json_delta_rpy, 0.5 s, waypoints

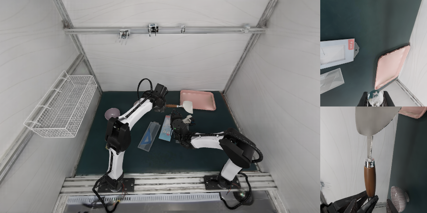R 379 -44 187, 99 6 -14, -14 1 -99, 35. L 447 23 183, 50 -31 -81, 84 -8 54, 18. Camera -136 63 877, 64 -2 -77, -2 -100 0

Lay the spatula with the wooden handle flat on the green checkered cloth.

{"right": {"position": {"x": 64.8, "y": 8.7, "z": -5.3}, "rotation": {"roll": 0.2, "pitch": 0.1, "yaw": 0.3}, "grip": 0.38}, "left": {"position": {"x": 0.0, "y": -0.2, "z": 0.3}, "grip": 0.07}}
